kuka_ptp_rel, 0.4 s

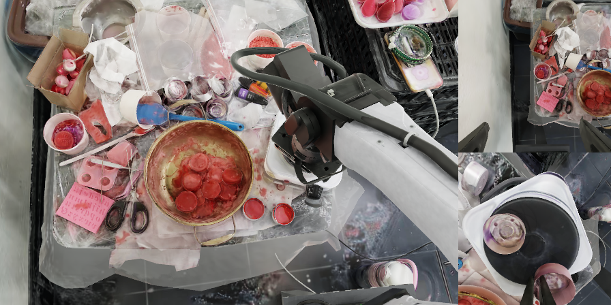R joints 20 91 61 -56 14 65, 278 -170 81, 13 -19 -97, -72 -70 4, 4. L joints 13 78 99 -84 7 11, 277 273 317, 47 -2 -88, -1 -100 2, 92. Camera 106 6 678, 29 -8 -95, -9 -99 5

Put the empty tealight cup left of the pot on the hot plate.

R: PTP_REL {A1 0.12, A2 0.94, A3 -1.34, A4 2.27, A5 -0.04, A6 -0.32}
R: GRIP(0.0)
